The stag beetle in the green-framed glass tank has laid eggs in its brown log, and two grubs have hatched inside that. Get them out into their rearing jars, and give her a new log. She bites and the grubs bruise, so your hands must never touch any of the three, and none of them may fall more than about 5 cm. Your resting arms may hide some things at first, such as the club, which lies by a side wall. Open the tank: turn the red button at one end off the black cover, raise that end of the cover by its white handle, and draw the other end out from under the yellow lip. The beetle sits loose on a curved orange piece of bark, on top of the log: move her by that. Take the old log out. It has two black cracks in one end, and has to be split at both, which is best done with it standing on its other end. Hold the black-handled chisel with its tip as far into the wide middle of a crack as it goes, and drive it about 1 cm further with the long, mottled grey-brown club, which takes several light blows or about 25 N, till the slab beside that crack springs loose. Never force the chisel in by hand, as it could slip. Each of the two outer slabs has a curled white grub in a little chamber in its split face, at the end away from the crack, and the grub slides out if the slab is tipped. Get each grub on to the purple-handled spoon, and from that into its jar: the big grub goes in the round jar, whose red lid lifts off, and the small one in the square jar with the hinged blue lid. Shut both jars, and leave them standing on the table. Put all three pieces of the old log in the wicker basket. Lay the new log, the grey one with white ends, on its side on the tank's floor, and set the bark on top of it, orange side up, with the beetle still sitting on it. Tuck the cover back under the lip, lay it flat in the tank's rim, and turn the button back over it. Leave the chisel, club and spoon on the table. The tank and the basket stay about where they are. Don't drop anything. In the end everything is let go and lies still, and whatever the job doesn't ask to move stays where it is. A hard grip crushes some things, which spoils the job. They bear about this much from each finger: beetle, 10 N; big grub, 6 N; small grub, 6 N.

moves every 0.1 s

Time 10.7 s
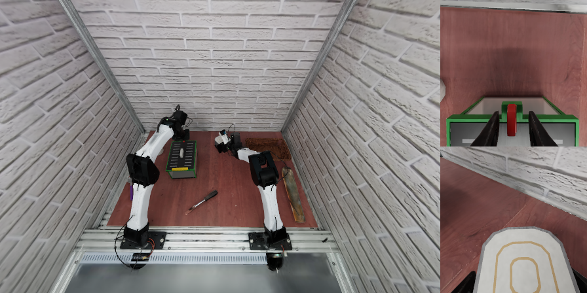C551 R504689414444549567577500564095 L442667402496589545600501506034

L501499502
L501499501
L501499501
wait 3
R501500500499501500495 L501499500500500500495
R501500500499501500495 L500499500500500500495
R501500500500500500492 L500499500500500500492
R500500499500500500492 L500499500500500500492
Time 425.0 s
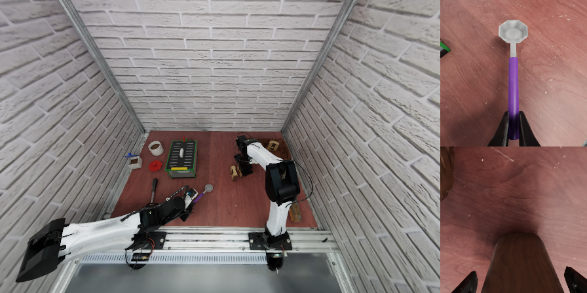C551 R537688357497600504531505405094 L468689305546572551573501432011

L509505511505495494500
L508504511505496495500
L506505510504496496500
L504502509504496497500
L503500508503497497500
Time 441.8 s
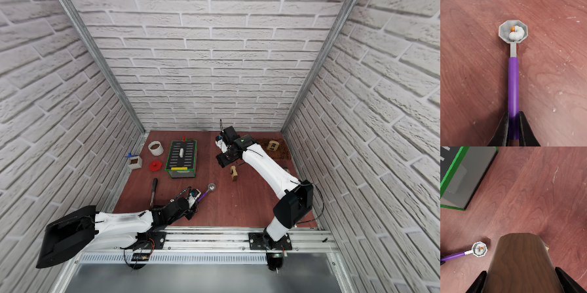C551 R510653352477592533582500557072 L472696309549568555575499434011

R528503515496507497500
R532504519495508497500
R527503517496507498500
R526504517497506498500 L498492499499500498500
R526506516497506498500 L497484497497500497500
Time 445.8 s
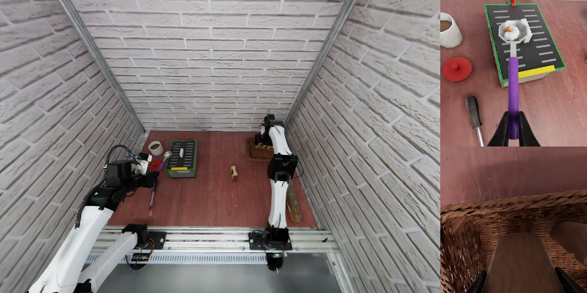C551 R576680402500596527600502493072 L423652331526568568597484480011

R499517493494501499500 L478493516503498499500
R498515493494501499500 L476492518504498500500
R498515493494501499500 L475492519504499500500
R498515493494501499500 L478492517504499500500
R498514493494500499500 L476493519505499500500
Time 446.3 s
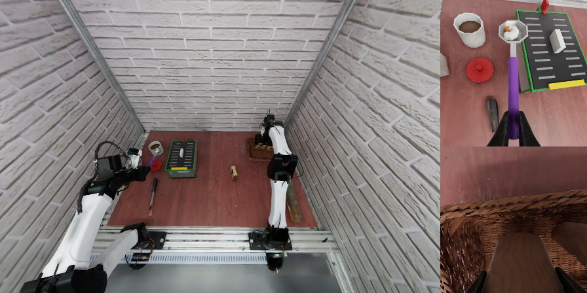C551 R576681402500596527600502493072 L410653337518569570598484490011

R498515493494500499500 L475495521505500500500
R498514493494500499500 L480495517504501499500
R498514493494500499500 L478497519504502500500
R498514493494500499500 L478498521505503500500
R498514493494500499500 L473502524505503500500
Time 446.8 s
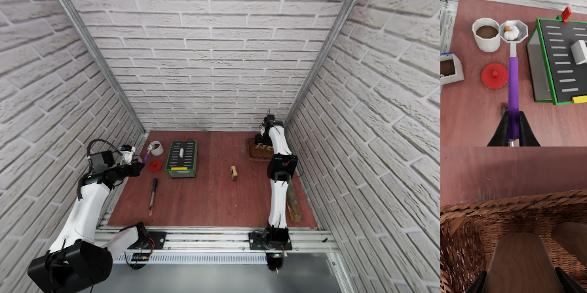C551 R576681402500596527600502493072 L398655344515570570598483495011

R498514493494500499500 L472506525505505500500
R499513493495501500500 L476506524505506500500
R499508495496501500500 L480503522505507500500
R499502497 L486500519506507501500
R499500497 L491500515506507501500
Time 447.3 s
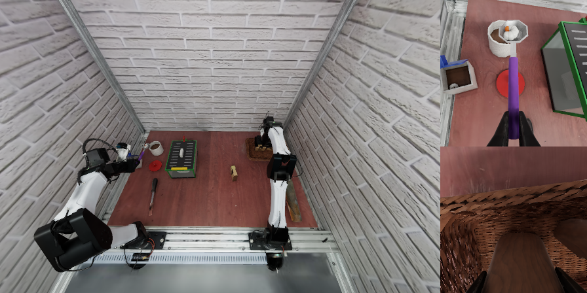C551 R576684401501597523600501492072 L387661351516570570598483494011

R499500498 L496502512505506500500
L498504511504505500500
R499500498 L500503509504504499500
R499500498 L501503507504504499500
R499500498 L503504505503504499500
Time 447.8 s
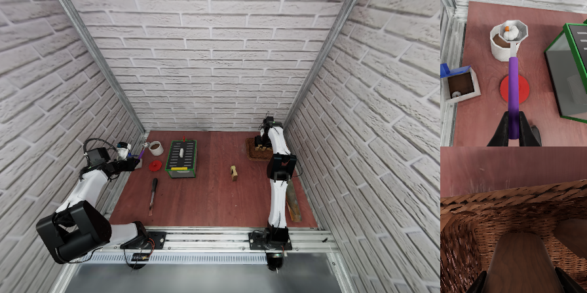C551 R576684401501597523600501492072 L385663354517568571598484492011

L504507504502503499500
L505511503501503498500
L505512502501503498500
L506511500500503497500
L506509499500503497500
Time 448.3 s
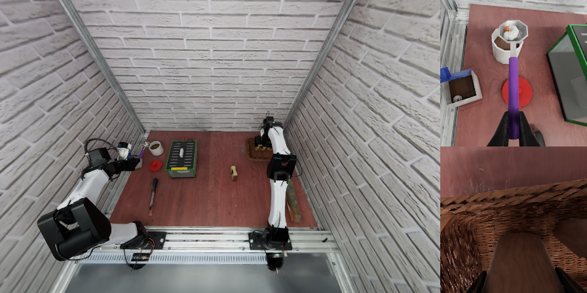C551 R576684401501597523600501492072 L384664356516567572599485491011

L507507498500503497500
L507506498500503497500
L508507497500503497500
L508507497500503497500
L508507497500503497500
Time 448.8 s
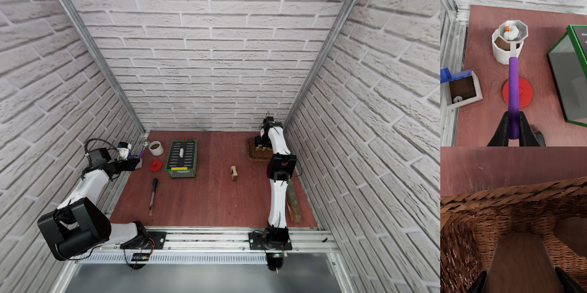C551 R576684400501597522600501491072 L384664356516567573599486491011

L508506497500503497500
L508506498500503497500
L508506497500503497500
L508506497500503497500
L508506497499503497500
L508506497499503497500
L507506497499503497500
R500500500500500500523 L504507504499503497500
R500500500500500500523 L501509511498503498500
R500500501500500500515 L499509518497503499500
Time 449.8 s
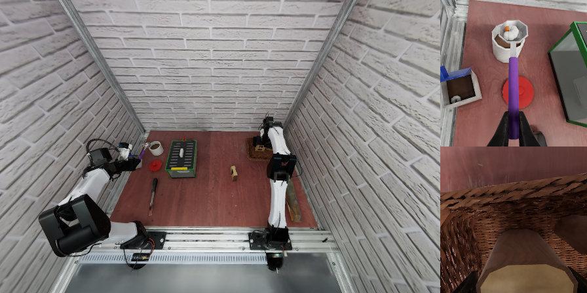C551 R576684400501598521600501491094 L384667358517568571598484492011

R501499502 L495504523498502500500
R501485501503500500500 L496501523
R501472498505500500500 L496502520498502501500
R501468497505500500500 L497504515
R500454495507500499500 L499507513497501501500
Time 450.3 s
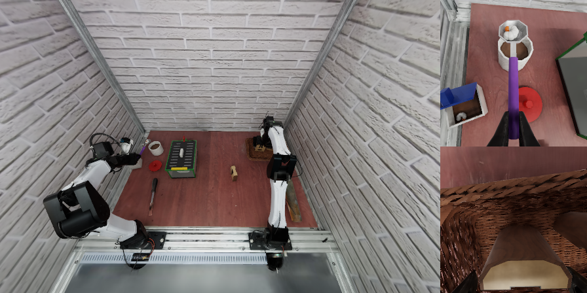C551 R576683399501598520600501491094 L380668366516570570599486491011

R500441494510500499500 L501511511496502501500
R500439496511501499500 L503511509496502501500
R490445489509508501500 L504514508495502502500
R480456480506516502500 L505517506494502503500
R471473471502522504500 L505515505494502504500
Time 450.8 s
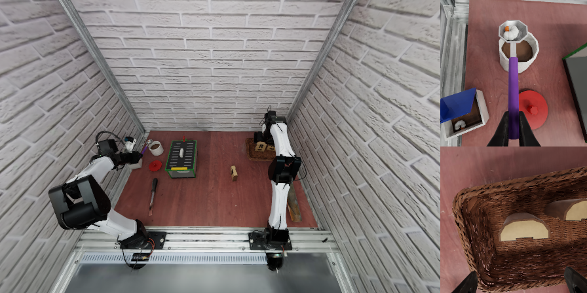C551 R572668393502597524599501485094 L380672370514574566599488491011

R468483470501526505500 L504513502493502504500
R471488475502529506500 L502509500494502504500
R474490477502532505500 L502506499495502503500
R475490477502533505500 L503506498496502502500
R474490475502533505500 L504507497496502500500
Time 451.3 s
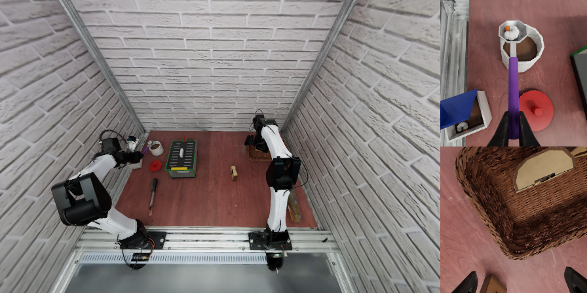C551 R557668381504599516589504455094 L380674371511577563599493492011

R473489474502533506500 L504507497496502500500
R473489473502533506500 L504506497497502499500
R473490473501533506500 L505505498497502499500
R473492471500533505500 L505505498498502499500
R473493470499534505500 L505505498498502499500
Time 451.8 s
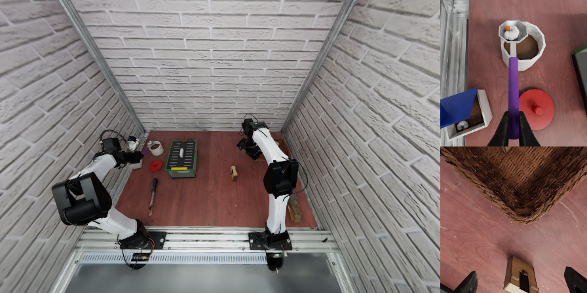C551 R544668370503599512568506427094 L380674371510577562599493492011

R473494468499534506500 L505505498498502499500
R473494467498534506500 L505505498498502499500
R473494467498533506500 L505505498498502499500
R472494468498533507500 L505505498498502499500
R475495469497531506500 L505505498498502499500
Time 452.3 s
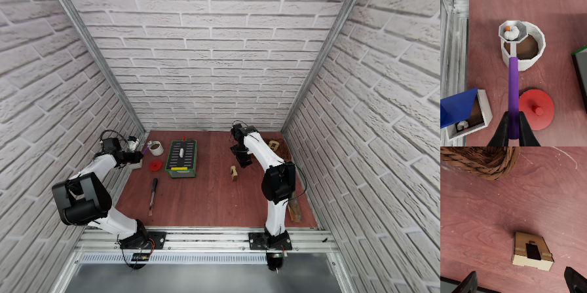C551 R531669359501600506539505408094 L380674371510578562599494492011

R482495475498525505500 L505504498498502499500
R489501481499520504500 L504504498
R494506485499515503500 L503502499
R496508489500512503500 L502501499
R495506493502509503500
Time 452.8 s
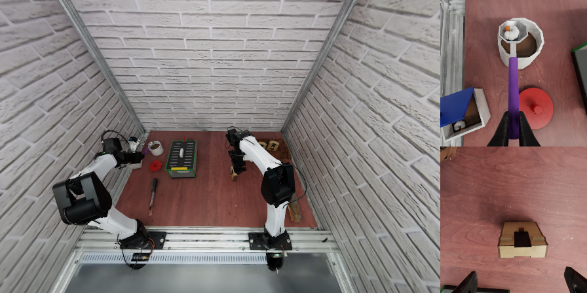C551 R526672352500600501520501402094 L381675370511578561599493491011

R496503495503507503500
R498500497503505503500
R499500499503504503500
R501501499503502502500
R501503498503502502500
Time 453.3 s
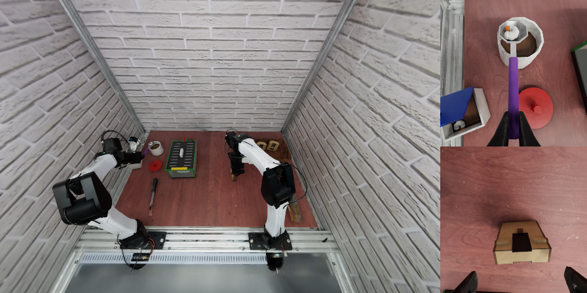C551 R525676352499600502516502401094 L381675370511579561599493491011

R502502498503502502500
R501499499503501502500
R501495500503501502500
R501493499503501502500
R502493498
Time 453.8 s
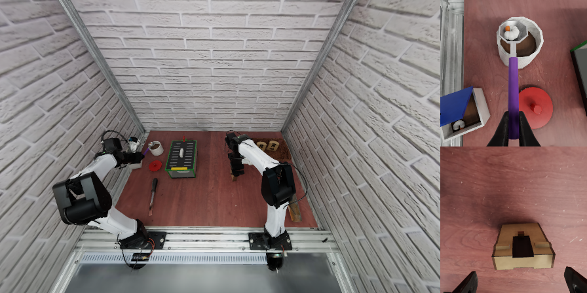C551 R525678352498600502516503401094 L381675370511579561599493491011

R502493498
R502493497
R502493497
R502494497
R502494497
R502494497
R503493497
R503493497
R503493497
R503494497
R503493497
R502494497
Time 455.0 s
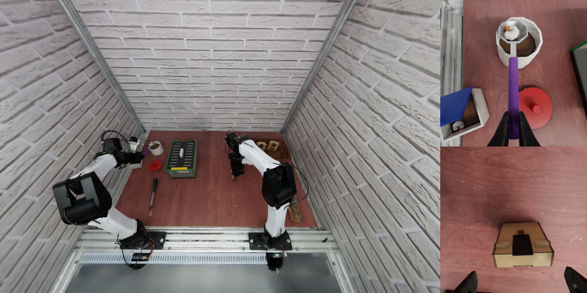C551 R525677352498600504516504401094 L381675370512578561599493490011

R502496498
R502497498
R502498498
R501504498501499500500 L499500501500501506500
R501511497501496500500 L498499501500502512500
R501518497501496500500 L497498501500503517500
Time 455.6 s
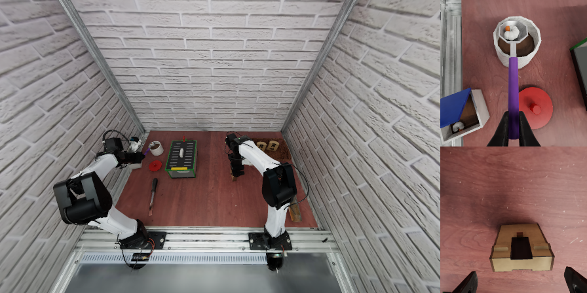C551 R525679351498600503516503401094 L382676371510579560599497488011

R500520499501497501500 L494497500500503520500
R499513502502497501500 L492496499501502517500
R498511503502498501500 L491494499501501518500
R499512502 L491492499502501519500
R500512500 L492490499503501517500
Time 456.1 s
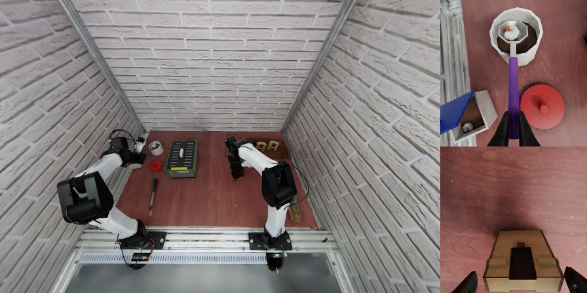C551 R525684351497600504517504402094 L382677371500582557597513482011

R500512499 L492488499503501518500
R500511500 L490487500504501521500
R500511499 L490486501504502523500
R500511498 L491487500504502524500
R501510498 L489485501504502525500
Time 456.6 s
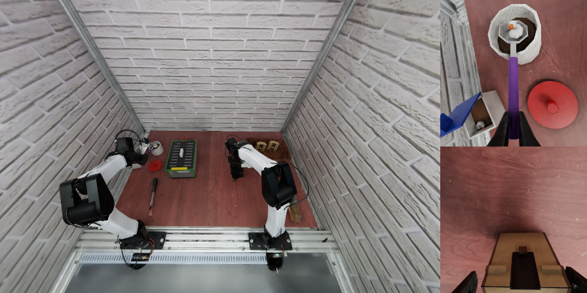C551 R525686352497600505517506402094 L382677371487581558591533475011

R501509497 L489484501504501525500
R501508497 L489483501504501525500
R501507497 L488483501505501525500
R501507497 L488483500505501524500
R501507497 L488483500506501523500
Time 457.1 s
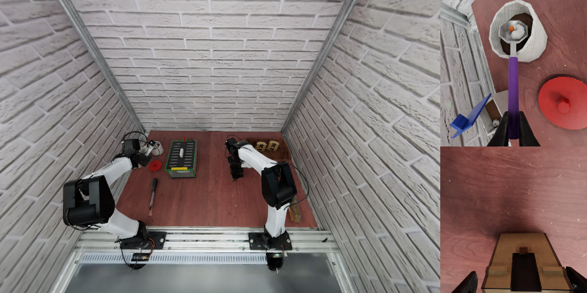C551 R525686352497600505517506402094 L382677372471575559578555468011

R501507497 L488483500506501522500
R501507497 L488483500506501522500
R501507497 L488483500506501521500
R501506498 L488483500506501521500
R500504499 L489482499506501521500
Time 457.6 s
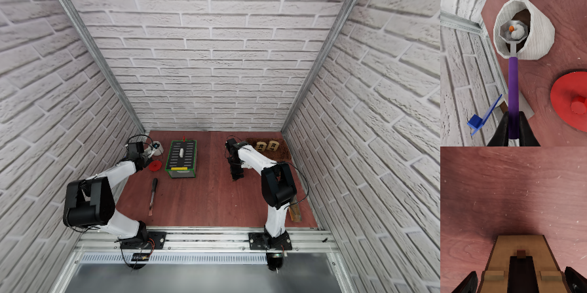C551 R525687351497600505518505402094 L381676372461567563561570464011

R500503499 L490482499506501520500
R500503499 L490482499506501520500
R500503499 L490482499506501520500
R500503499 L490482499506501520500
R500503499 L490483498506501520500
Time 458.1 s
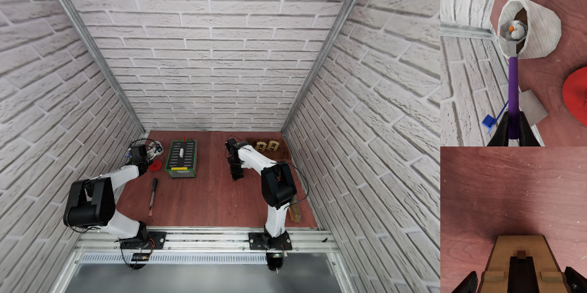C551 R525687351497600504519505402094 L380675373453556568543582462011

R500503499 L491483498506501520500
L491484498506501520500
L491484498505500520500
L492485498506500520500
L492485499506500519500
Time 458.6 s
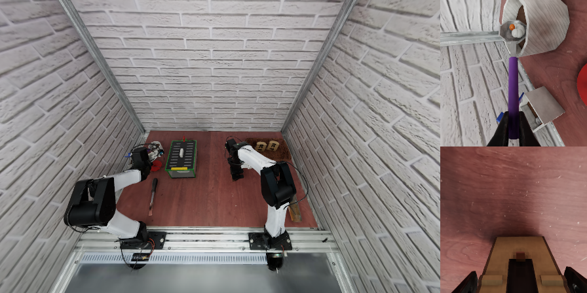C551 R525688351497600504519504402094 L380673373447544573522589461011

L493487499506501519500
L493487500506501519500
L494487499506501519500
L494487499506500514500
L494488498505498509500
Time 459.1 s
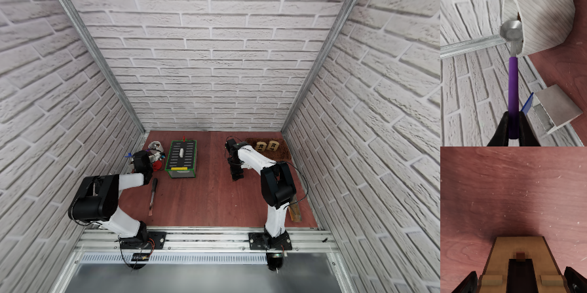C551 R525688351497600504519504402094 L380672374445533577502592462011

L494489497505497505500
L495491496504496503500
L495493496504496502500
L495494495504496501500
L495494495504496501500
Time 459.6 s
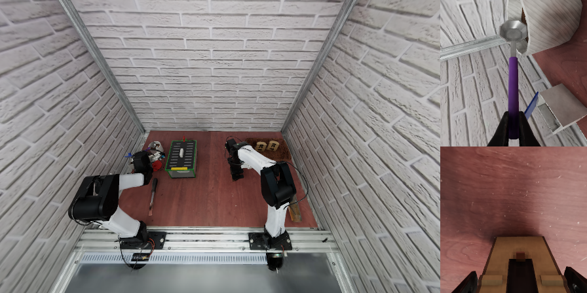C551 R525688351497600504519504402094 L379671374445531577499593463011

L495495495504496501500
L495495495504496501500
L495495495503496501500
L495496495503496500500
L495496495503496500500
L495496495503496500500
L495496495503496500500
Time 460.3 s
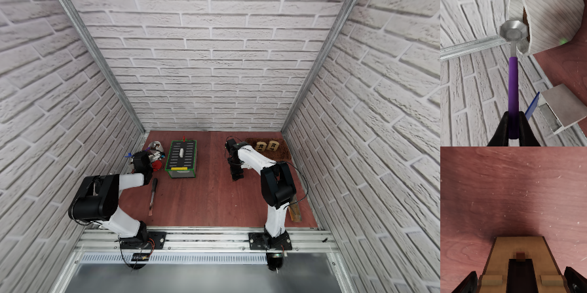C551 R525688351497600504519504402094 L379670374445530578499593463011

L495496495503496500500
L496496495503496500500
L497496496503497500500
L498496498503498500500
L499495499503499500500
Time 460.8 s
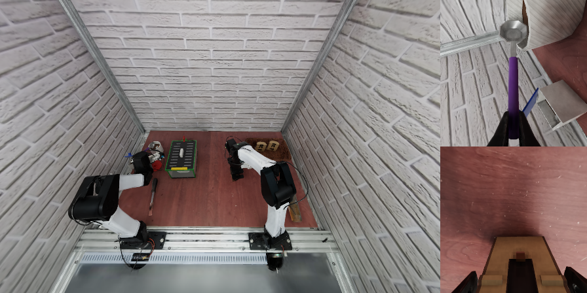C551 R525688351497600504519504402094 L378671373442529576499593464011

L499496500
L499496500
L500497500
L500497500
L500497500
L500497500
L500497500
L500498500
L500498500
